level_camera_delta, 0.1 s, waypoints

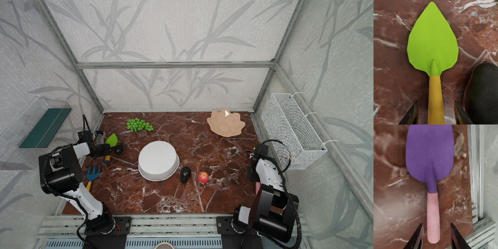R 371 826 323, 35 94 5, 92 -33 -21, 34. L -485 853 514, 6 86 51, 99 -13 10, 44. Camera 886, 0 76 64, 100 0 0

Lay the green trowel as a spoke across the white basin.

R500501500499501500499 L500514502499498499499
